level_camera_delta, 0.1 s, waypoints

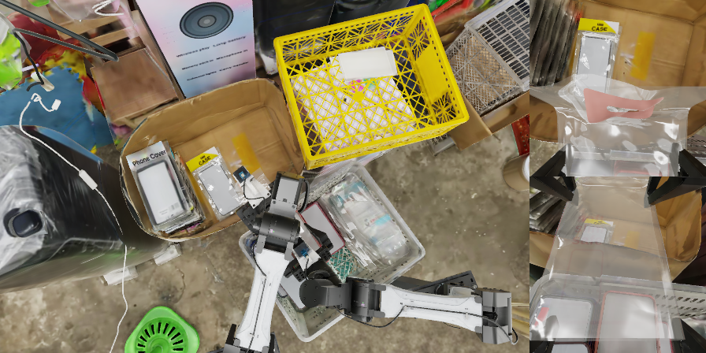R 72 961 26, -51 48 71, 80 -5 60, 94. L -15 926 125, -28 88 39, 79 -3 62, 81. Camera 1857, 0 98 19, 100 0 0

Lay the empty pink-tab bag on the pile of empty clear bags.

R484482508502498505501 L500499499500501500490
